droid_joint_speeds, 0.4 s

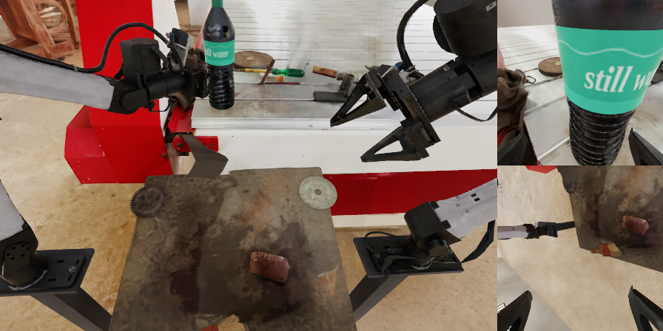R joints 83 57 84 -74 4 89, 37 -194 375, 14 67 -73, -7 -73 -68, 91. L joints -41 101 68 25 -2 0, 423 74 310, 78 -61 -13, -61 -79 0, 92. Camera -253 -6 599, 72 -7 -69, -6 -100 3

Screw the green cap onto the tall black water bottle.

[0.00, 0.00, 0.00, 0.00, 0.00, 0.00, 0.00, -0.01, -0.48, -0.55, 0.18, -0.01, 0.01, 0.00]
